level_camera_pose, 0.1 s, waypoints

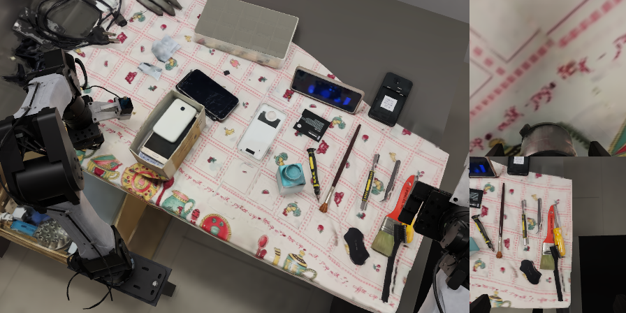R 329 711 161, 21 87 44, 91 -2 -41, 95. L -335 1009 408, 0 100 -1, 34 -1 -94, 64. Camera 1026, 0 94 33, 100 0 0
R582678290521587544591498459095 L416752352500600499534499406064

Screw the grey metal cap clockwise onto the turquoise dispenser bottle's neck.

hold
